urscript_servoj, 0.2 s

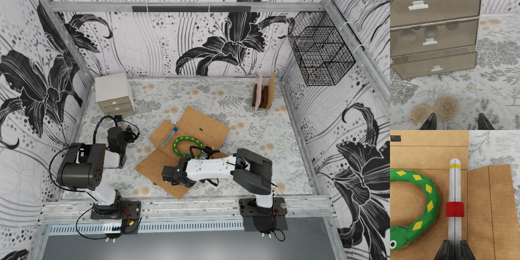R joints 75 110 71 -64 39 114, 178 -56 55, 57 -34 -74, -54 -84 -3, 13. L joints -2 94 19 49 -6 -2, 378 317 61, 90 10 -42, 9 -100 -5, 41. Camera -151 1 936, 50 -3 -87, -3 -100 2
servoj([1.3052, 1.9265, 1.2374, -1.1236, 0.6877, 1.9851]) # right
rq_move(219) # right
servoj([-0.0273, 1.6434, 0.3327, 0.8563, -0.1124, -0.0395]) # left
rq_move(141) # left

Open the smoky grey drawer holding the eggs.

servoj([1.2999, 1.9410, 1.2415, -1.1398, 0.6566, 1.9916]) # right
rq_move(255) # right
servoj([-0.0022, 1.6886, 0.3786, 0.8904, -0.2213, -0.1293]) # left
rq_move(144) # left
